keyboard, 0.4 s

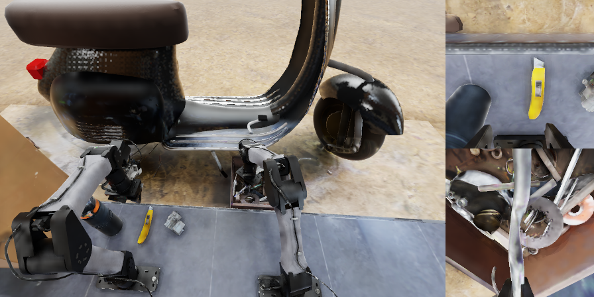R 116 840 486, 1 100 -1, 70 -1 -71, 8. L -335 685 334, 1 100 -5, 100 -1 -6, 52. Camera 974, 0 76 65, 100 0 0

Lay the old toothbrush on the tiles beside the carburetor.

R> a29 r54 s39 i1 q11 x8
